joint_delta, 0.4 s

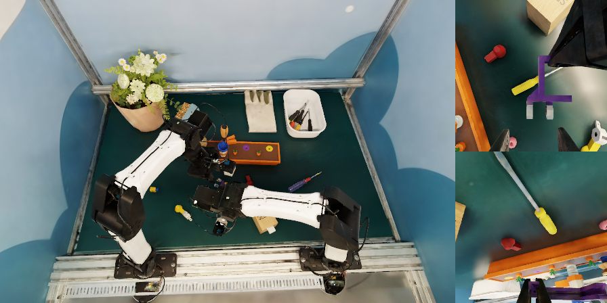R joints 71 106 81 -58 30 -85, 202 13 114, 50 -8 -86, 40 91 14, 7. L joints -28 102 88 -71 27 83, 262 72 164, -16 -43 -89, -92 40 -3, 41. Camera -88 44 935, 49 -2 -87, -3 -100 1

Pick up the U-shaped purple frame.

R482400402497498660493 L509498508470505511501
